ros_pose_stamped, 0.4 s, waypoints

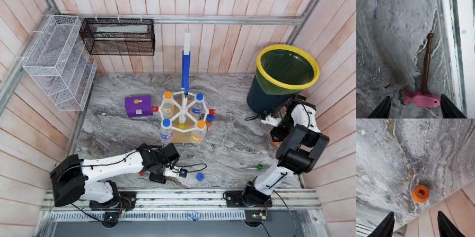R 273 -479 81, -6 -9 -99, 67 -74 3, 53. L 105 75 63, 5 -19 -98, -97 24 -10, 61. Camera -130 20 947, 50 -1 -86, -1 -100 1
right_pose: {position: {x: 0.2728, y: -0.4787, z: 0.0811}, orientation: {x: 0.932, y: 0.358, z: -0.041, w: 0.031}}
right_gripper: {position: 0.0528}
left_pose: {position: {x: 0.1047, y: 0.0752, z: 0.0635}, orientation: {x: 0.612, y: -0.785, z: 0.090, w: 0.036}}
left_gripper: {position: 0.0609}

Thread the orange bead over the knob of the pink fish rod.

right_pose: {position: {x: 0.2743, y: -0.4947, z: 0.0698}, orientation: {x: 0.921, y: 0.383, z: -0.059, w: 0.031}}
right_gripper: {position: 0.0539}
left_pose: {position: {x: 0.0965, y: 0.0890, z: 0.0585}, orientation: {x: 0.590, y: -0.805, z: 0.041, w: 0.043}}
left_gripper: {position: 0.0597}
